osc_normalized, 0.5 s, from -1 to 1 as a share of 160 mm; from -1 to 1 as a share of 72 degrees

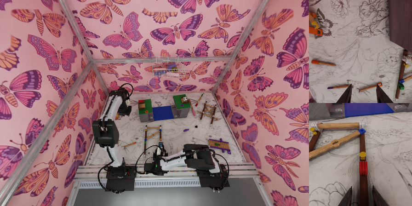R 150 35 23, 86 -4 -50, -5 -100 -1, 30. L 359 292 162, 5 -1 -100, -11 -99 1, 35. Camera -121 73 886, 64 0 -77, -2 -100 -1

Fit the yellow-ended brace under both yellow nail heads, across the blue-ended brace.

[0.000, 0.000, 0.000, 0.000, 0.000, 0.000, 0.33, 0.428, 0.606, -0.289, -0.029, -0.100, 0.206, 0.22]
